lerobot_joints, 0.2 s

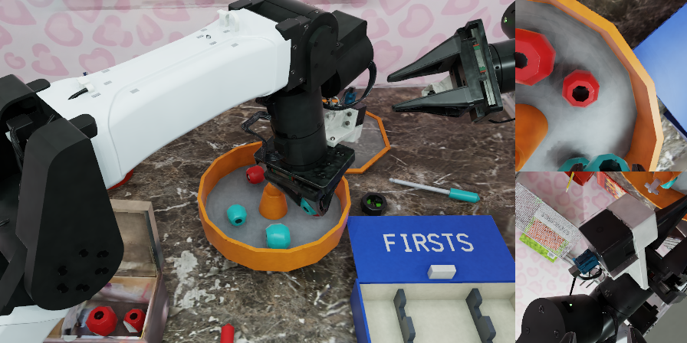R joints -4 108 97 -81 -74 47, 361 -174 256, 6 96 -28, -77 -13 -62, 32. L joints -48 136 135 -80 7 -5, 319 -73 120, 2 -20 -98, -68 -72 13, 28. Camera -56 19 543, 71 -4 -70, -6 -100 0
{"right_j1.pos": -4.3, "right_j2.pos": 108.5, "right_j3.pos": 96.9, "right_j4.pos": -81.2, "right_j5.pos": -73.5, "right_j6.pos": 47.0, "right_grip.pos": 33, "left_j1.pos": -47.6, "left_j2.pos": 135.9, "left_j3.pos": 134.9, "left_j4.pos": -79.6, "left_j5.pos": 6.7, "left_j6.pos": -4.9, "left_grip.pos": 29}

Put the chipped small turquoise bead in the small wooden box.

{"right_j1.pos": -4.0, "right_j2.pos": 107.8, "right_j3.pos": 96.1, "right_j4.pos": -82.0, "right_j5.pos": -74.0, "right_j6.pos": 47.5, "right_grip.pos": 33, "left_j1.pos": -45.5, "left_j2.pos": 129.6, "left_j3.pos": 129.1, "left_j4.pos": -69.5, "left_j5.pos": 12.1, "left_j6.pos": -1.7, "left_grip.pos": 16}
